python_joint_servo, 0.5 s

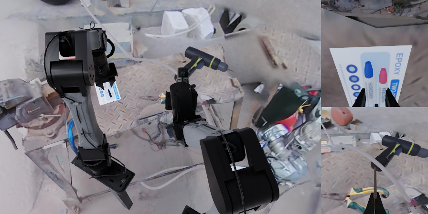R joints 46 98 44 28 16 7, 350 100 107, 79 44 -43, 49 -87 1, 3. L joints 34 109 71 -52 0 -16, 276 389 15, -1 -1 -100, 77 -64 0, 29. Camera -104 -88 771, 45 27 -85, 51 -86 0
right.servo_j([0.808, 1.704, 0.763, 0.482, 0.274, 0.123])
right.gripper.move(0.003)
left.servo_j([0.600, 1.905, 1.238, -0.913, 0.005, -0.275])
left.gripper.move(0.029)

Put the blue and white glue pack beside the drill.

right.gripper.move(0.000)
left.servo_j([0.499, 1.953, 1.425, -1.071, -0.003, -0.250])
left.gripper.move(0.000)
